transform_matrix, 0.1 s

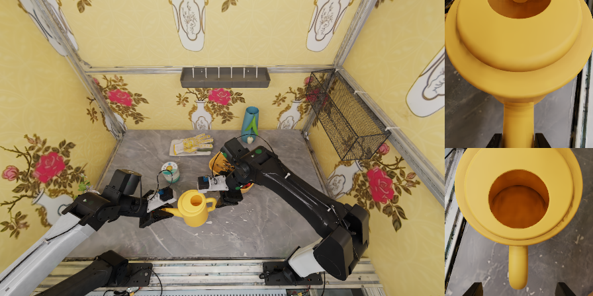R 204 -39 215, -13 55 -82, 98 21 -2, 55. L 166 128 190, 15 -67 -73, -97 -23 2, 23. Camera -59 -60 800, 64 0 -77, -1 -100 -1
right matrix: -0.167 0.977 -0.133 0.204 0.807 0.213 0.551 -0.039 0.566 -0.015 -0.824 0.215; gripper: 0.055
left matrix: 0.180 -0.972 0.149 0.166 -0.706 -0.233 -0.669 0.128 0.685 0.015 -0.728 0.190; gripper: 0.023

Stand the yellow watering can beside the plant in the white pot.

right matrix: -0.070 0.996 -0.062 0.213 0.820 0.093 0.565 -0.089 0.568 -0.011 -0.823 0.256; gripper: 0.056
left gripper: 0.000
